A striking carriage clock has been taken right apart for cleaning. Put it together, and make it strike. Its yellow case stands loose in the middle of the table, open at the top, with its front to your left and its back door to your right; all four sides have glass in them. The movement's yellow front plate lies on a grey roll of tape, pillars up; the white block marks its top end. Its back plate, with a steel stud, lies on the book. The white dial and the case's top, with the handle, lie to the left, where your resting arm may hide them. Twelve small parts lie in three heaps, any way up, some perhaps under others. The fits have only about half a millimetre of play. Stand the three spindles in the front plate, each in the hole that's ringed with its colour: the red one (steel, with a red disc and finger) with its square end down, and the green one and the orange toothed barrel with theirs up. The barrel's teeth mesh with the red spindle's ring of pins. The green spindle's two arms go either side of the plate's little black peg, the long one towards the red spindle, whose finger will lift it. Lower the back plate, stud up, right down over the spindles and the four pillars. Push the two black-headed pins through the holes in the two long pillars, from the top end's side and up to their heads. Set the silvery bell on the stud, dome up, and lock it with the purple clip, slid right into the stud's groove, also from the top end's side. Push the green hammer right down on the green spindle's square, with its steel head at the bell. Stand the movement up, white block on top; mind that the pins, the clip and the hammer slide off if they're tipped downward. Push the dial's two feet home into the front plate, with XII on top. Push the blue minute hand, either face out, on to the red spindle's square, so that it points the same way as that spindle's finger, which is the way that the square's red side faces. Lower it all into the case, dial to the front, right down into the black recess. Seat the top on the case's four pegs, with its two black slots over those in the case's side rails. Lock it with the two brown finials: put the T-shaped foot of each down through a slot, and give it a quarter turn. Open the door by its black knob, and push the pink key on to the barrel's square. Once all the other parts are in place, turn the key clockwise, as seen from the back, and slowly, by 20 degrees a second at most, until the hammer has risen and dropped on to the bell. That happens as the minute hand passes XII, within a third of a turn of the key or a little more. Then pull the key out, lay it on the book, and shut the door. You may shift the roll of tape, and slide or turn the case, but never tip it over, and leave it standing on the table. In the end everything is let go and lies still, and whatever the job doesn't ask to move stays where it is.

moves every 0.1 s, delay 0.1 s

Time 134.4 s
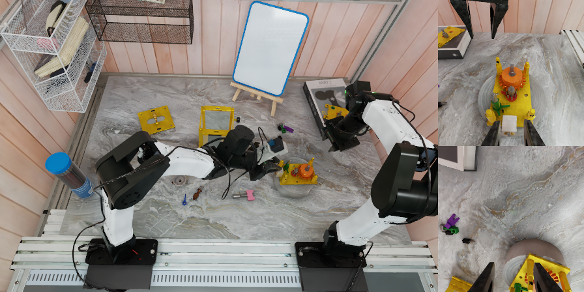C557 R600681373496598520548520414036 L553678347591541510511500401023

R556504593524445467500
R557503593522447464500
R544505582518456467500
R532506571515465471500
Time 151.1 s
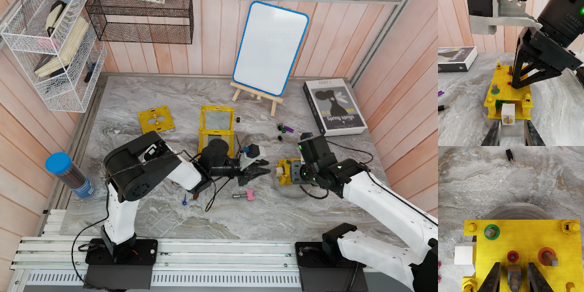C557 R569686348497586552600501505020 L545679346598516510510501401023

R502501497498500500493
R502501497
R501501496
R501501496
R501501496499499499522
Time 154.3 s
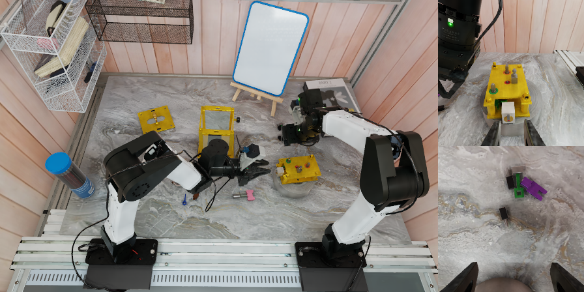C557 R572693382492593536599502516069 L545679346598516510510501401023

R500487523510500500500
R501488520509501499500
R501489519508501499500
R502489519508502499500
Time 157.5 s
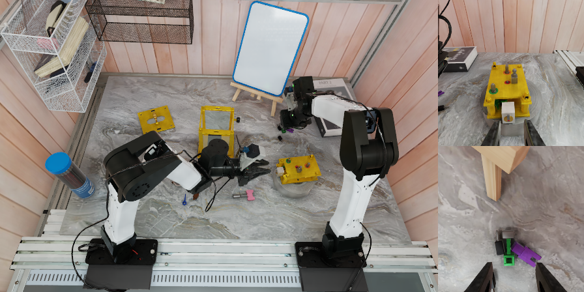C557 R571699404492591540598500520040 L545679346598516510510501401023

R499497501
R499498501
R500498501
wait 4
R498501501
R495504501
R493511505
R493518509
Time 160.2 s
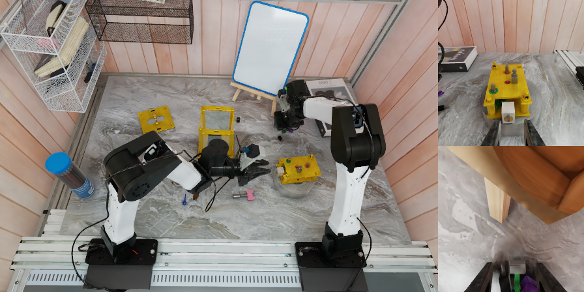C557 R568708410491591541598500521040 L545679346598516510510501401023

hold
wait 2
R501501499500500501477
R501501499500500501477
R500501499500500501488
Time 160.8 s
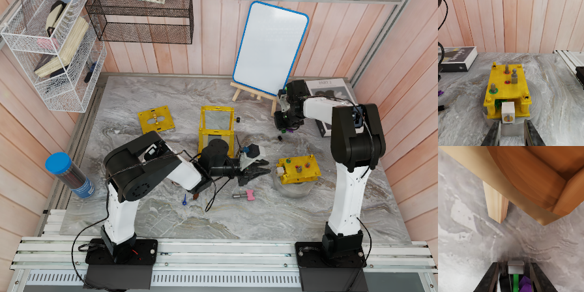C557 R568708410491591541598500521026 L545679346598516510510501401023

R501501498
R501502498
R501501498
R501501498499500500490
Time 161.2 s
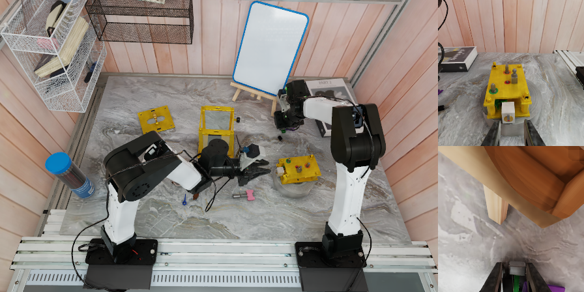C557 R568708410491591541598500521022 L545679346598516510510501401023

R501501498
R501501498
R500501498499500500504
R500501498
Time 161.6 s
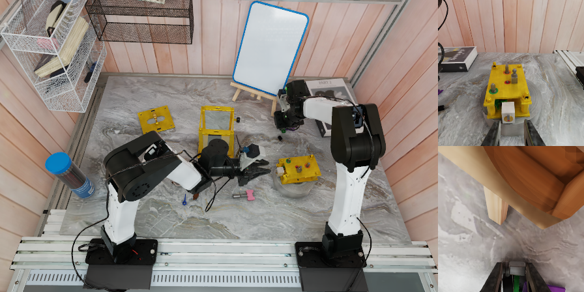C557 R568708410491591542598500521021 L545679346598516510510501401023

R500501498499500500490
R500501498
R500501498
R500501498
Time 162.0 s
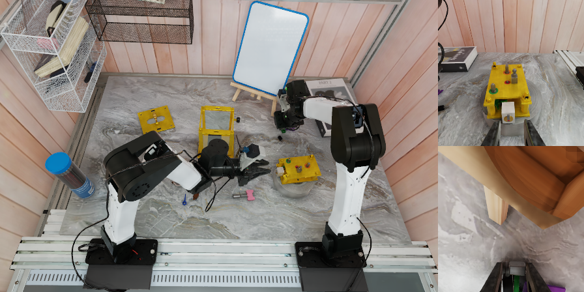C557 R568708410491591542598500521021 L545679346598516510510501401023

R501501498
R500501498
R500501498
R500501498
R501501498
R501501498
R501501498
R500501498
R500501498
R501501498
R501501498
hold
hold
R500501499500500500514
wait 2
R500499501500500500490
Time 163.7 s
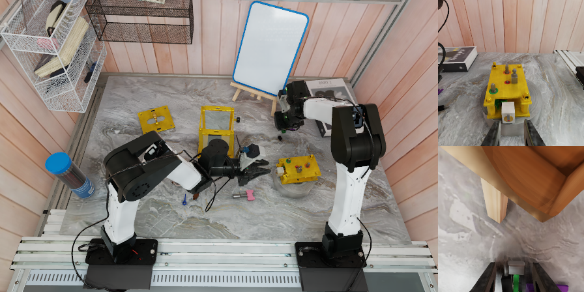C557 R568708410491591541598500520034 L545679346598516510510501401023

R500499501500500500490
R500499501501500500495
hold
hold
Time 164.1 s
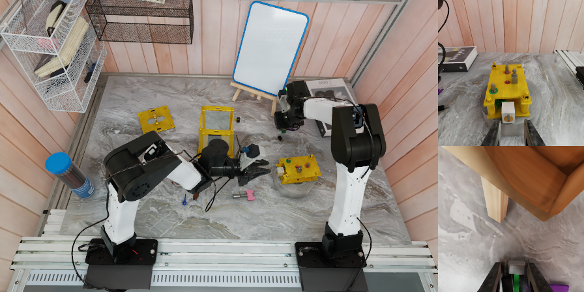C557 R568708410491591541598501520024 L545679346598516510510501401023

hold
R500500500500500500510
R500500500500500500510
R500500500500500500505
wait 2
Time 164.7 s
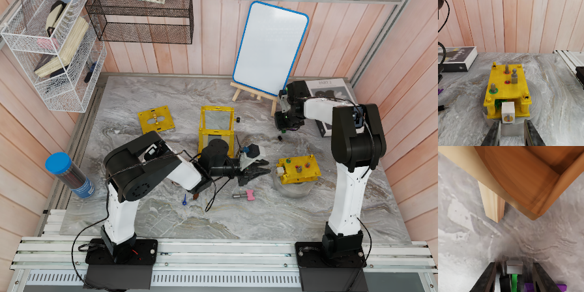C557 R569708410491591541598500520034 L545679346598516510510501401023

hold
R499497499
R500494498
R502487494
R505479492
R507475484
R509472479
R508470480503500501500
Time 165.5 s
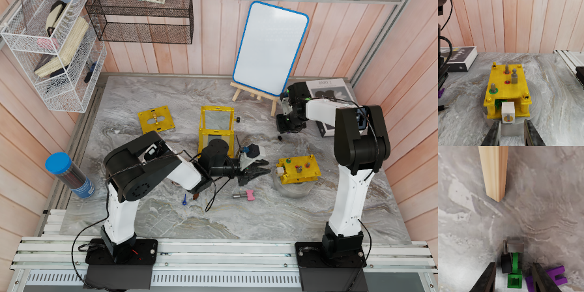C557 R570707403492593537598501520034 L545679346598516510510501401023

R507467486505499501500
R505470495507499502500
R504475499507499502500
R502480506507499502500
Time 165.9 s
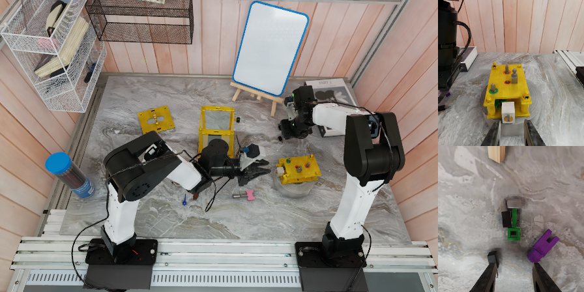C557 R572703394492594535598501520034 L545679346598516510510501401023

R500482511507499502500
R499482513507499502500
R499482513507499502500
R499482513507499502500
R499482514507499502500
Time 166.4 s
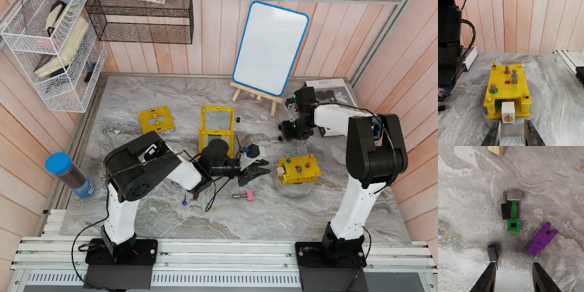C557 R572703393492594534598501520034 L545679346598516510510501401023

R499483514507499501500
R499485513506499501500
R499489511505499501500
R499492509504500501500
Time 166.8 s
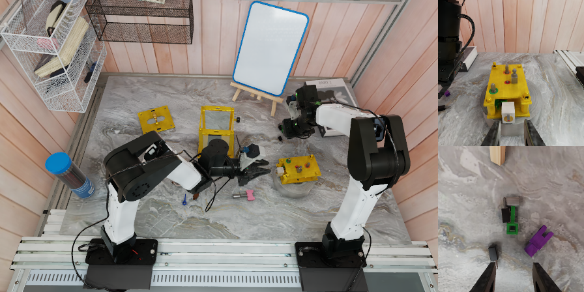C557 R572700394491592537598501521034 L545679346598516510510501401023

R499496505
R499498503
hold
hold
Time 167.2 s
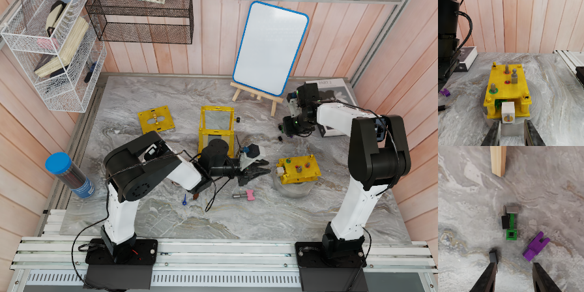C557 R572698396491591540598501521034 L545679346598516510510501401023

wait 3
R498503500
R496506501
R495513505499502499500
R494521509499503499500
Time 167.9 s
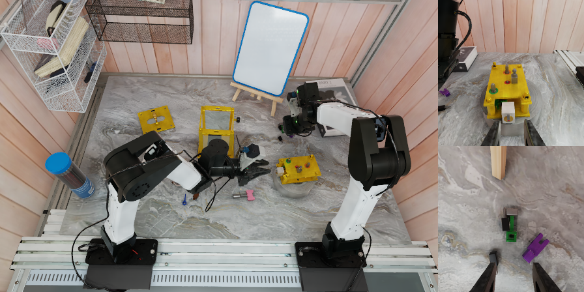C557 R572698397490591541598501521034 L545679346598516510510501401023

R493528510498503499500
R494535509496503499500
R497533505496503498500
R499527504497503498500
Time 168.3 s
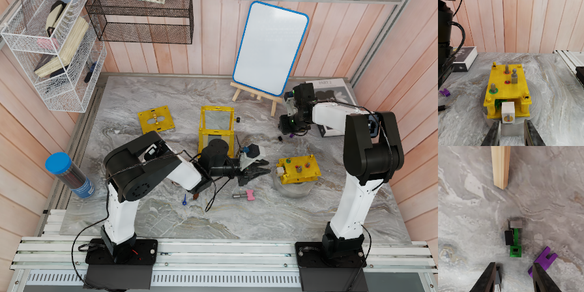C557 R570702400490591541598502519034 L545679346598516510510501401023

R499521503498502498500
R499518502
R499517500497501498500
R500517498497501498500
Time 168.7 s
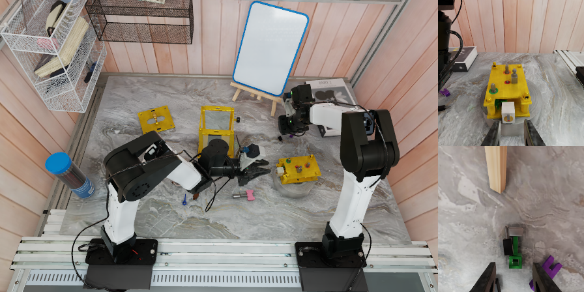C557 R570704402490590542598502518034 L545679346598516510510501401023

R500517497497501498500
R500517496496501498500
R500518495496501498500
R500516495496501498500
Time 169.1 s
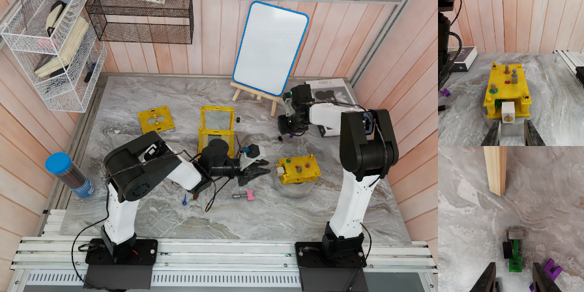C557 R570705403490590542598502518034 L545679346598516510510501401023

R501509496
R501503498
hold
hold
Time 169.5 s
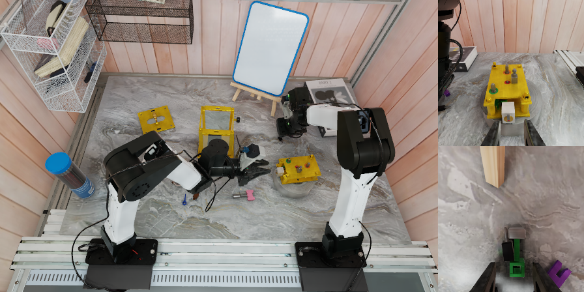C557 R570708402492591540599501517034 L545679346598516510510501401023

hold
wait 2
R500501499500499500481
R500501499500499500481
R500501499500499500490
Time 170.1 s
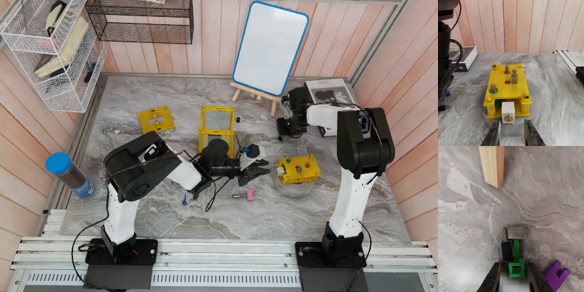C557 R570708402492591540599501517021 L545679346598516510510501401023

hold
hold
hold
hold
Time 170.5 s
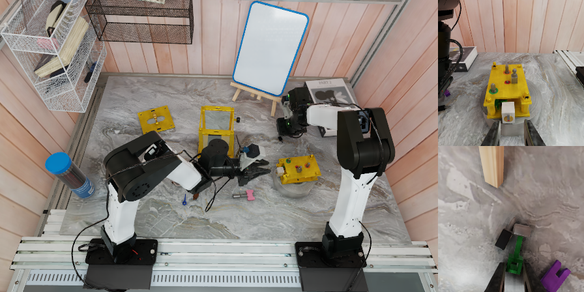C557 R570708402492591540599501517016 L545679346598516510510501401023

hold
hold
hold
R501501498
R501501498499500500484
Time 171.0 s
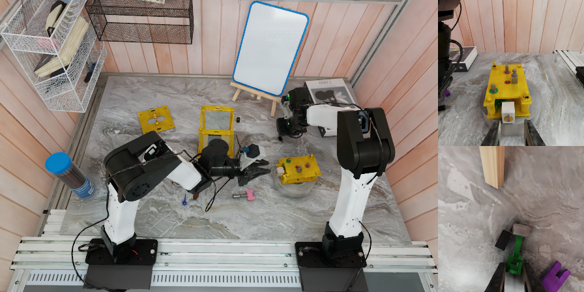C557 R570708402492591540599501517016 L545679346598516510510501401023

R501501498499501500484
R501501498499501500486
R501501498499501500486
R501501498499501500486
R501501498
R501501498
R501501498
R501501498
R500501498
R500501498
R500501498
R500501498
hold
R500501498
hold
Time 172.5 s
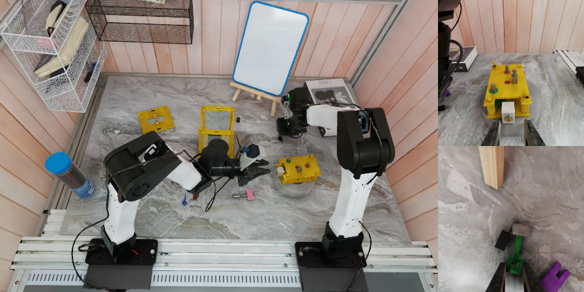C557 R570708402492591541599501517015 L545679346598516510510501401023

hold
R500497499
R500493499
R500483499
R500474499
R510465493497489497490
R519458491497479495490
R531458483497459495490
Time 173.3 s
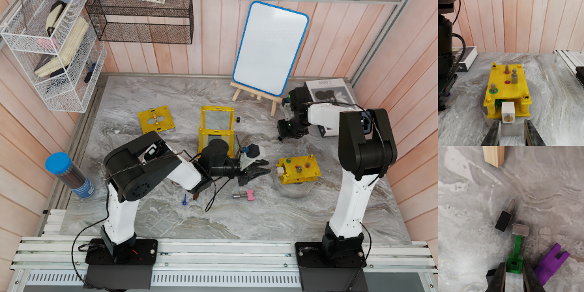C557 R571707397493594532598500520015 L545679346598516510510501401023

R542461476496443496490
R544472468499432500490
R540483463501426505490
R535496461507425511490
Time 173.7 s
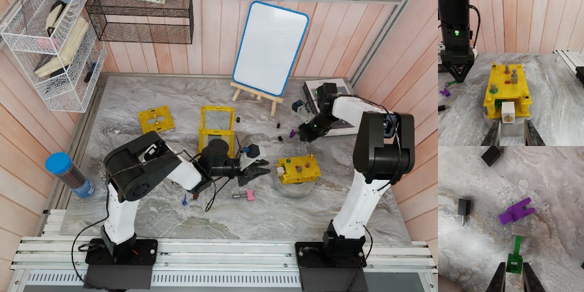C557 R587701387485597517580501560015 L545679346598516510510501401023

R532505459512425516490
R518511472512443515490
R505514485511460512490
R493515497508474509490
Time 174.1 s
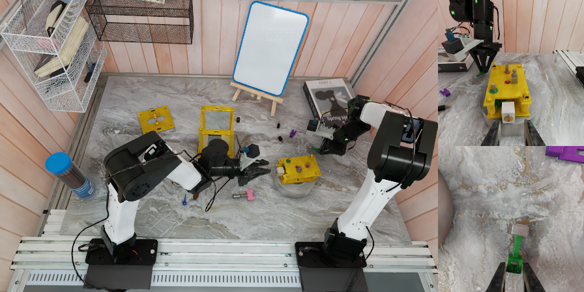C557 R601704374468595507533505594015 L545679346598516510510501401023

R486513504507483507490
R489508509507490505490
R491506510506493504490
R493504509505495503490
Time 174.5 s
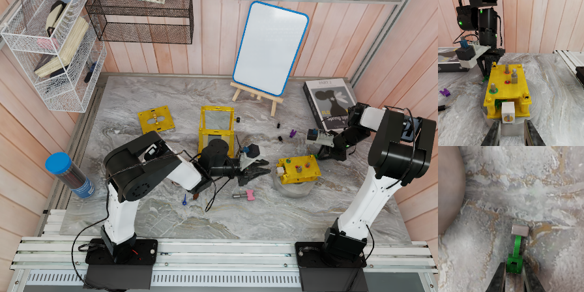C557 R599708373464593505523504597014 L545679346598516510510501401023

R494503508504496503490
R494503507503497503490
R495503507503497502490
R495503506503497502490
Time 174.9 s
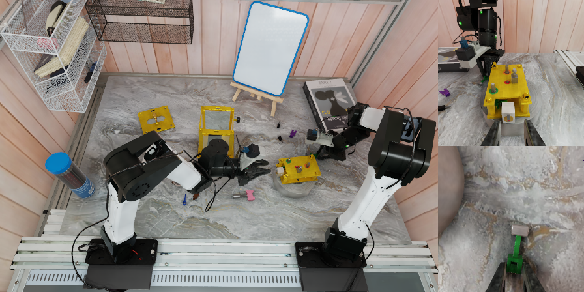C557 R599708373463593506521502598014 L545679346598516510510501401023

R495503506502497502490
R496503505502498502490
R497502504
R499502503
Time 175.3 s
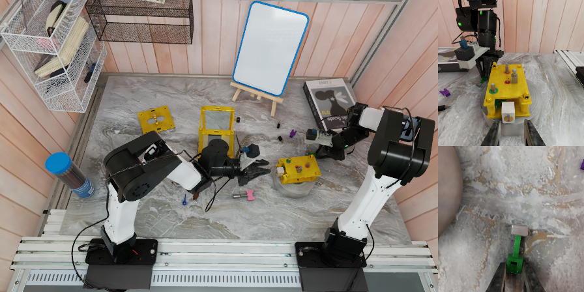C557 R597708374461592507520501598014 L545679346598516510510501401023

R500501502
R502501501
R502501501
R502501501
R502501501
R502501501
R502501501
R502501501
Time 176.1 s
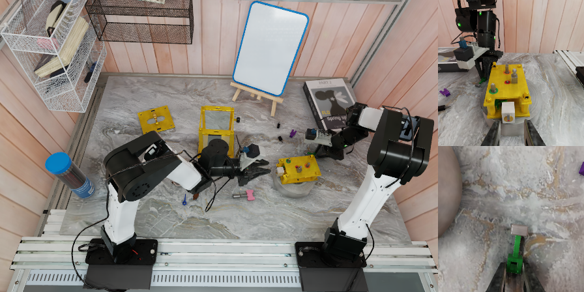C557 R597708375460592507519500598014 L545679346598516510510501401023

R502501501
R502501500
R502501500500500499514
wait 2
R500501496498500500489
R500501495498500500488
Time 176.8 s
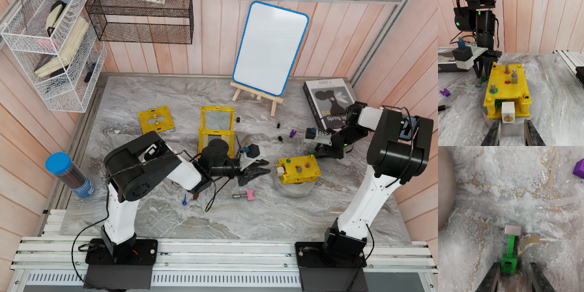C557 R597708376461592508519499598025 L545679346598516510510501401023

R500501497499500500493
hold
hold
hold
R500501500500500500522
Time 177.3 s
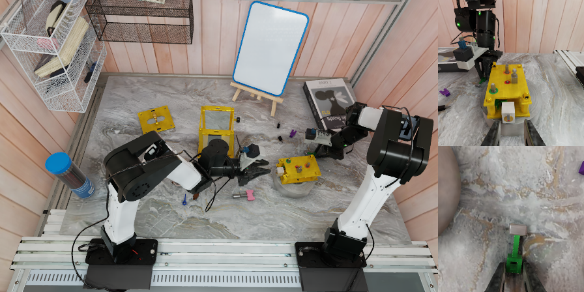C557 R597708375461592507519500598016 L545679346598516510510501401023

R501500500500500500522
R500501496498500500512
R499501491496500501500
R499501491496500501500
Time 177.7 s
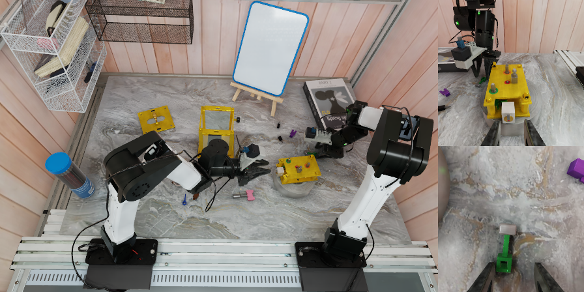C557 R597708377462592510519497598037 L545679346598516510510501401023

R499501491496500501500
R499501491496500501500
R499501491496500501500
R499501491496500501500
R499501491496500501500
R499501491496500501500
R499501491496500501500
R499501491496500501500
R499501491496500501500
R499501491496500501500
R499501491496500501500
R499501491496500501500
R499501491496500501500
R499501491496500501500
R501498490496501501500
R504495490496501501500
R508486490496501501500
R510477489496501501500
R507474490489518501500
R501471496485536501500
R496472500480554501500
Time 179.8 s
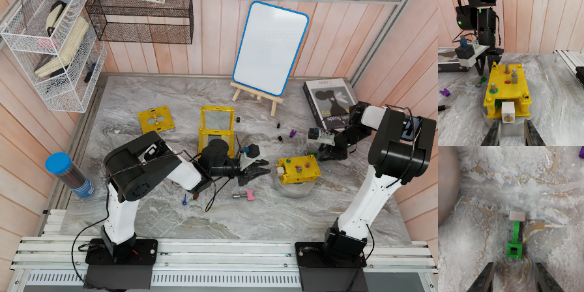C557 R600707374464593505525505597037 L545679346598516510510501401023

R494471502477566500500
R493468505478572499500
R493466507479576498500
R494466508480579498500
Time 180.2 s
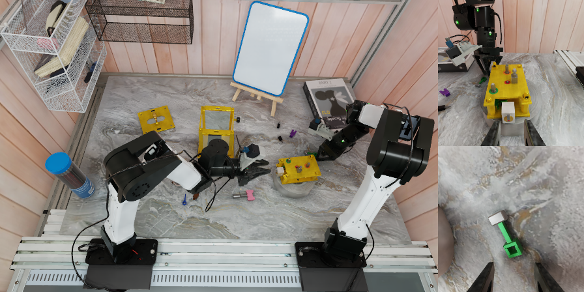C557 R599706372469595500579525556037 L545679346598516510510501401023

R495467508481581498500
R495468509483582498500
R495467509484582497500
R495467510486582497500
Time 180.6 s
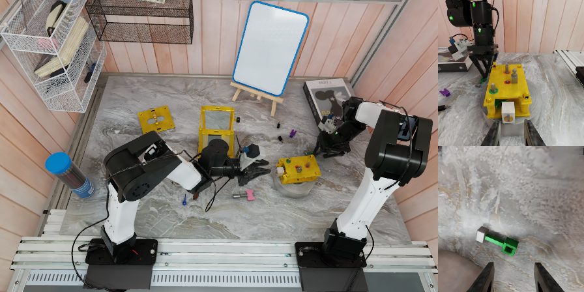C557 R598704372474597499596525490037 L545679346598516510510501401023

R495467510488583497500
R496467510490583497500
R497467509491584496500
R497468509493584497500
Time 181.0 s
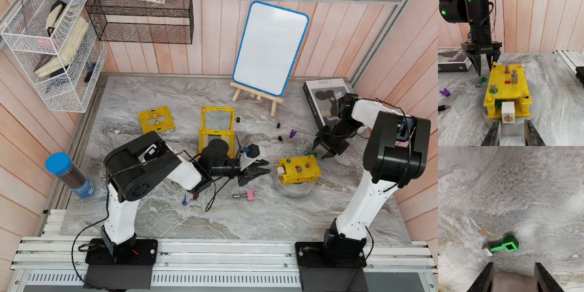C557 R596702373481598500555511417037 L545679346598516510510501401023

R498469508494584497500
R500475508497571497500
R502482507499557498500
R505486507502538499500
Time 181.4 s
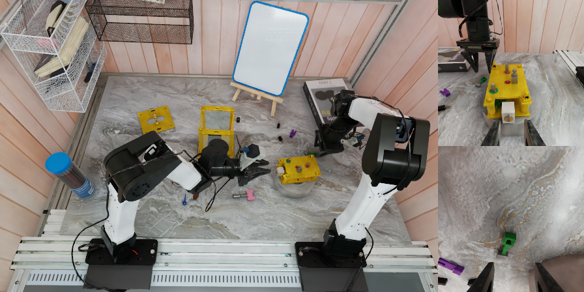C557 R595700374487599501489500401037 L545679346598516510510501401023

R506489506504524500500
R505488505504513500500
R503486505505508500500
R502484505505505500500
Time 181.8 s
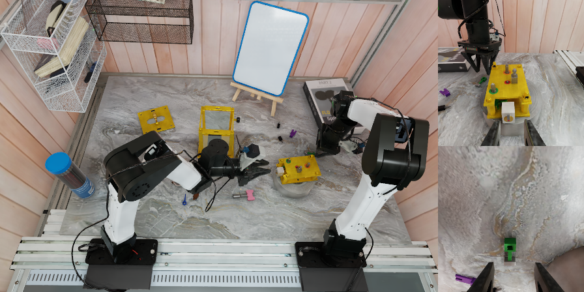C557 R596701374488599502473499404037 L545679346598516510510501401023

R502484504504504500500
R502484504504503501500
R501484503504503501500
R501485503504502501500
